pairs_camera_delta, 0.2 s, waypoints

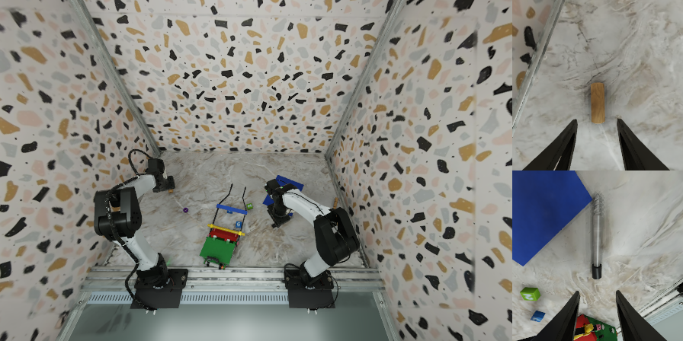R 94 243 858, -7 65 75, 46 69 -56, 49. L -478 83 968, -20 20 96, 94 -23 24, 53. Camera 872, 4 -64 -76

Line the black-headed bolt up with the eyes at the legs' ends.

R: position x=-1 y=+8 z=+9 rotation rx=+0.0 ry=+0.1 rz=-0.5 grip=-1 | L: position x=+0 y=+0 z=+0 grip=+1
